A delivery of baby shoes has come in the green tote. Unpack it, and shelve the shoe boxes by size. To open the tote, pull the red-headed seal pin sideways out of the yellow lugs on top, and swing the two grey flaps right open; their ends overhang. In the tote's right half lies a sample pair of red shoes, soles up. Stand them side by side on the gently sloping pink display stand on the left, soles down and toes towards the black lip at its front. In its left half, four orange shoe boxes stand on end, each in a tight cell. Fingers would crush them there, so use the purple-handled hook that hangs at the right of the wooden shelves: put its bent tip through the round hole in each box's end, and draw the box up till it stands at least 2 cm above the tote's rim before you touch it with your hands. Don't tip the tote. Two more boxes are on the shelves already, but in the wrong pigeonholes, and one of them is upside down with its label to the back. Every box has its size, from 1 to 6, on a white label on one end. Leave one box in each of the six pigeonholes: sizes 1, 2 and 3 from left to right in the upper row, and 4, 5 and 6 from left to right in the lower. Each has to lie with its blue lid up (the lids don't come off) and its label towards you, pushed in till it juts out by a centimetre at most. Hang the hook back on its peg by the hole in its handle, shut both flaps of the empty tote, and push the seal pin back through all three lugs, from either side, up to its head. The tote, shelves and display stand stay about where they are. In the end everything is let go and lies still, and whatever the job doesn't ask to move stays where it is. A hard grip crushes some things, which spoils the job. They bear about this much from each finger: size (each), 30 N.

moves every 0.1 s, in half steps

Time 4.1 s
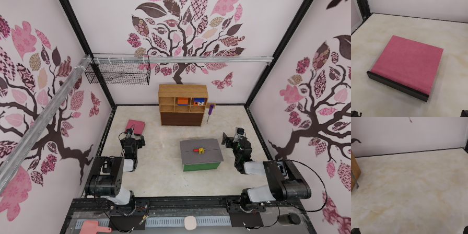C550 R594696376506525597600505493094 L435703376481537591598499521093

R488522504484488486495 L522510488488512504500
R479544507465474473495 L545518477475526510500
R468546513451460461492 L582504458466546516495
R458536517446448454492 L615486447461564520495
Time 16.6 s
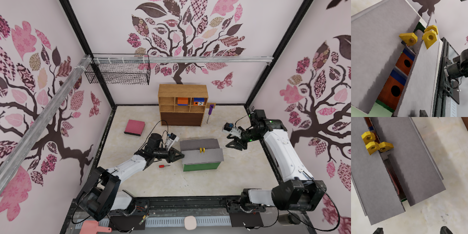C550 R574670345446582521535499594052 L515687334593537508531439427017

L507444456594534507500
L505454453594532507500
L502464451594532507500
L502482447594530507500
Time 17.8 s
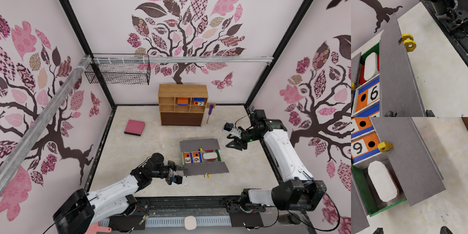C550 R574670345446582521535499594052 L518688311593535507484559421030

L501534504589526498500
L499532506567522499500
L499526504549518500500
L479508497530514497500
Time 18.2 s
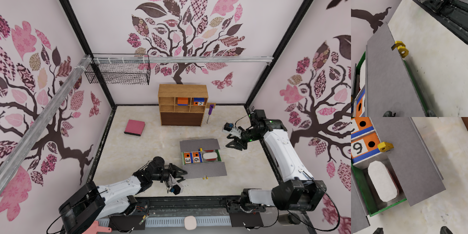C550 R574670345446582521535499594052 L518696310593537507473578443032

L460500490516512497500
L446490507511512494500
L440488518507516495500
L447498559502516500500
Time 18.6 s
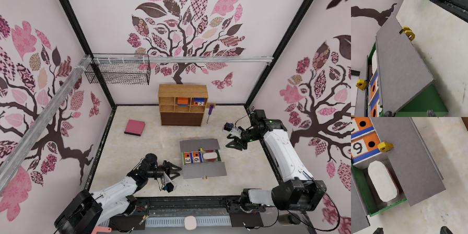C550 R574670345446582521535499594052 L509695316593534511476583450032

L458494590502516500500
L468480617502516498500
L469482622501514496500
L485478598501510496500
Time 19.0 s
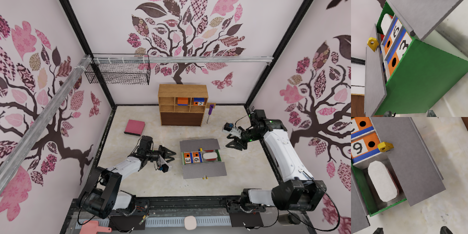C550 R574670345446582521535499594052 L504695337592536512474582449032

L502480577501506496500
L523490529495508495500
L535494501493510495500
L530494487493510495500
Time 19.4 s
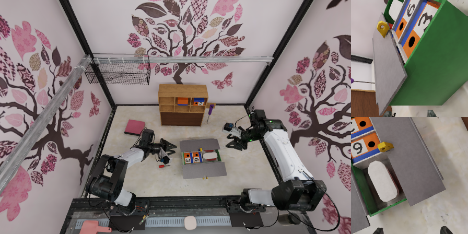C550 R574670345446582521535499594052 L505694347593536512474583451032

L519490491493506495500
L506488499495502497500
L502490502
L500490502
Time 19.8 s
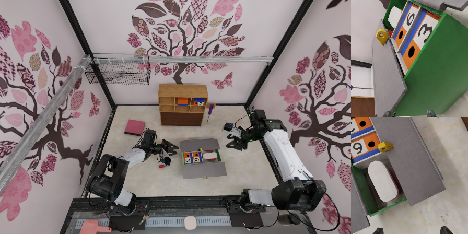C550 R574670345446582521535499594052 L508694346593535509473583452032

L500490502
L500494500
L499498496494502499500
L499502494494502499500
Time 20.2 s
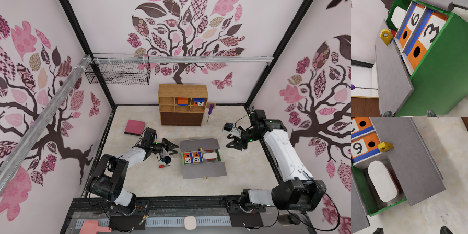C550 R574670345446582521535499594052 L508692346593534509474583452032

L499502494
L497502496
hold
hold
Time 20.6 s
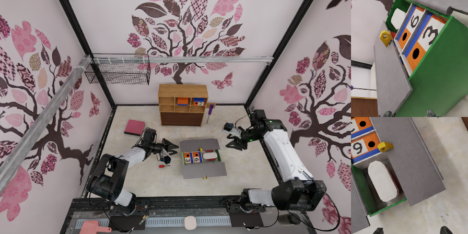C550 R574670345446582521535499594052 L508693346594534508474583450032

hold
hold
L513500506502498500500
L526498512502496500500
L536500510498496500500
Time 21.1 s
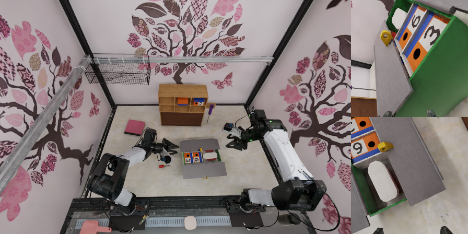C550 R574670345446582521535499594052 L509693346594534507474582448032

L540502510496496501500
L528488510480488501495
L516474510464482500495
L511452517443474499492
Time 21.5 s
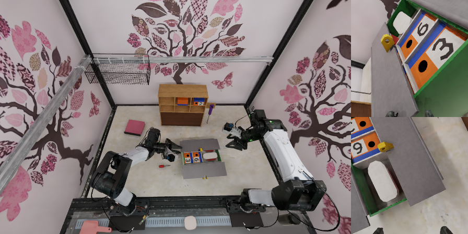C550 R574670345446582521535499594052 L513693346594534505476574437026

L511434520427470498492
L508424535418466497492
L504422548414464496493
L499438557410464494494
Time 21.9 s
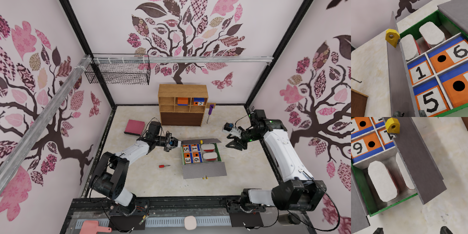C550 R574670345446582521535499594052 L515682352594534506489546412015

L496458563406464495500
L493488568400466496504
L495502570400466496505
L495516568402466493509
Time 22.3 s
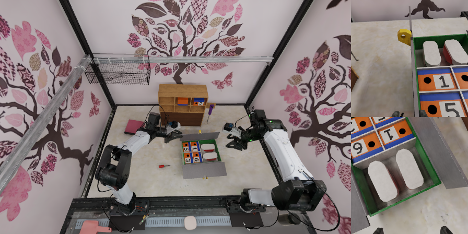C550 R574670345446582521535499594052 L514679364594534507507501400019

L496522565406466493506
L497536555407466491513
L500546549409466490510
L502552528416468491511
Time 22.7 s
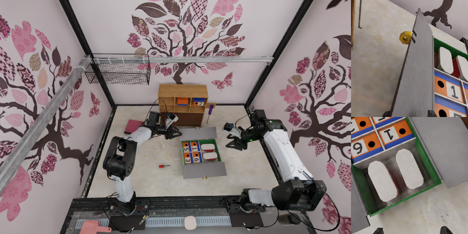C550 R574670345446582521535499594052 L512687371593535507524454414034

L508552515420470491506
L508540499438478494500
L508534487453486495500
R495512493498488490500 L490522485475494496500
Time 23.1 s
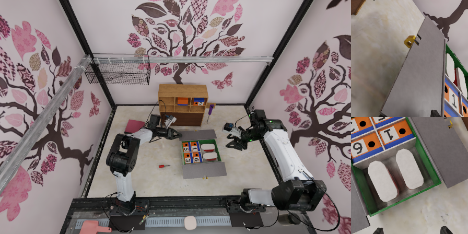C550 R574670345447582521535499594052 L512694371593536506532428438039

R492524485499474480500 L470512489493500497500
R480538475497454468500 L458494489495496497500
R471546468498438462500 L448478490493490497500
R465548473500436462500 L469440469485484492512
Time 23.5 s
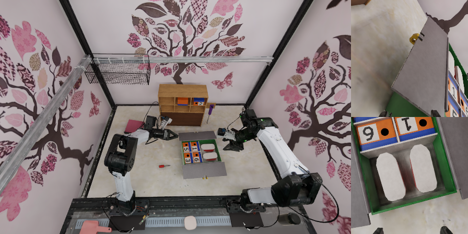C550 R569676343454588509513497599052 L506695370593535508534422447041

R467548481504438463500 L494398450478478487512
R470552489504458473500 L510372438474476480516
R473558494503474483500 L515366439474472476510
R483554493500488490500 L517386441471472472515
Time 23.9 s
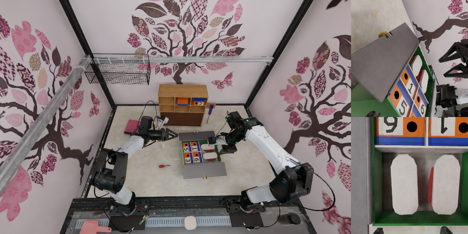C550 R563683340463593500491496600052 L506678360595528513530412463062

R488550490497492494500 L514402445467472471510
R493532493497496496500 L512414447466474467511
R497520496 L510416450466474463506
R498512498 L510426446467478459500
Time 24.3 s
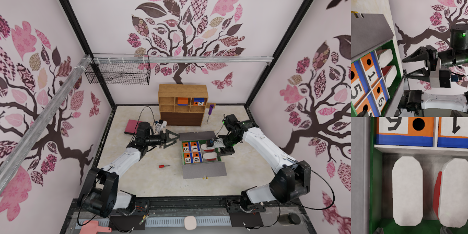C550 R562687339464593499489497599052 L507669350597518517521404483075

R499510496 L510432446468482454500
R501510494 L509454454478488463500
R501510492 L506466463487492470500
R501510494 L503468481499492480500
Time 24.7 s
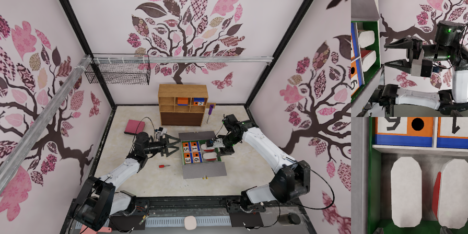C550 R562688339464593499488497599052 L509666339598506517506400505075

R501508494 L499466494508490485500
R502504498 L498466502513490490500
L498470502515490492500
L498476502513492494500
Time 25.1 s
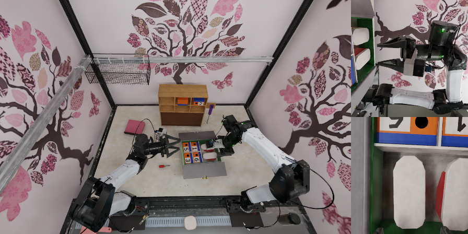C550 R562688339465594498488498599052 L510664339598503518502400506075

L498480502514492496500
L498482502514492496500
L498488502510494496500
L498496502506496499500
